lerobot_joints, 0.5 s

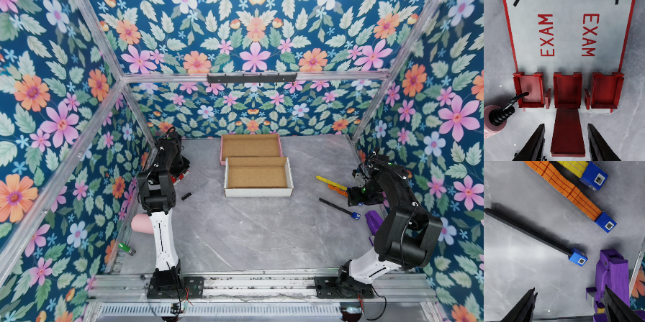R joints -21 93 74 -66 1 -22, 285 -414 110, 4 -5 -100, 3 -100 5, 69. L joints 6 136 119 -68 -4 -46, 477 368 40, 6 9 -99, 79 -61 0, 42. Camera -107 50 910, 61 1 -79, 0 -100 -2
{"right_j1.pos": -21.0, "right_j2.pos": 92.7, "right_j3.pos": 74.1, "right_j4.pos": -66.4, "right_j5.pos": 0.9, "right_j6.pos": -21.6, "right_grip.pos": 72, "left_j1.pos": 5.7, "left_j2.pos": 135.5, "left_j3.pos": 119.5, "left_j4.pos": -68.2, "left_j5.pos": -3.9, "left_j6.pos": -46.1, "left_grip.pos": 44}

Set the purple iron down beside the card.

{"right_j1.pos": -34.3, "right_j2.pos": 91.8, "right_j3.pos": 73.9, "right_j4.pos": -68.6, "right_j5.pos": -1.6, "right_j6.pos": -37.2, "right_grip.pos": 72, "left_j1.pos": 5.6, "left_j2.pos": 134.7, "left_j3.pos": 119.3, "left_j4.pos": -68.1, "left_j5.pos": -3.7, "left_j6.pos": -45.8, "left_grip.pos": 44}
